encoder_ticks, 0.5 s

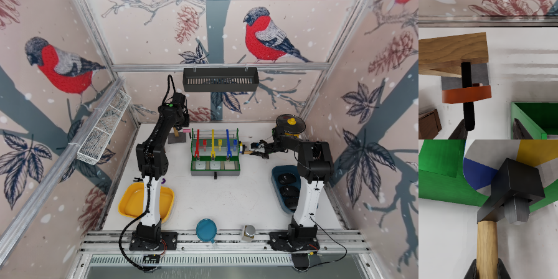R joints -1 121 81 -30 -47 -91, 446 -189 44, 23 73 -64, 94 0 34, 18. L joints -11 132 136 -63 -5 -8, 553 216 178, 52 -1 -86, -1 -100 0, 45. Camera -150 55 848, 66 1 -75, 0 -100 -1
2034,3426,2966,1706,1513,1011,18,1920,3547,3596,1332,1987,1954,45

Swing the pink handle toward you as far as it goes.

2034,3426,2966,1706,1513,1011,5,1908,3395,3354,1414,1986,1952,46
